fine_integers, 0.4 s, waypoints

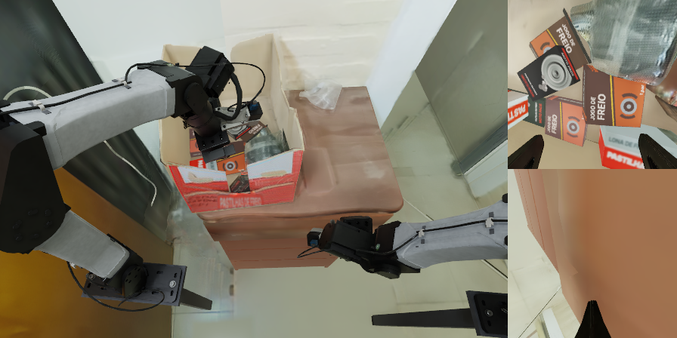R 182 -85 -70, 58 1 -81, 80 13 58, 0. L 318 247 110, 28 -10 -95, -90 -37 -23, 92. Camera -56 113 649, 48 8 -87, 9 -100 -4
18199,-8536,-6961,17301,19725,5725,0,31766,24704,10961,-24937,17161,-4489,9191

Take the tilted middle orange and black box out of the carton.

19068,-7274,-5918,17369,19527,6315,30,30190,24313,7981,-25412,17575,-3293,9220
